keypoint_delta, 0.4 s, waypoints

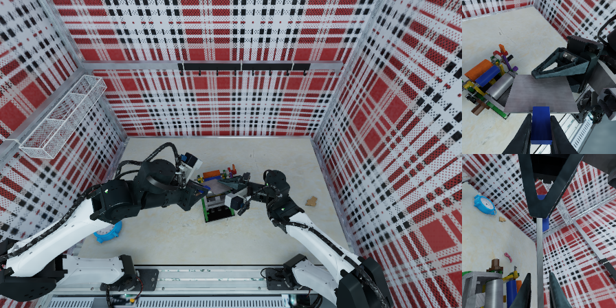R -31 582 358, -96 2 27, 13 -84 53, 18. L -87 544 315, 67 59 46, 71 -31 -64, 18. Camera 879, 0 76 65, 100 0 0

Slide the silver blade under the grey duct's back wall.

R543501489499504495500496500 L538494465444516553463502521
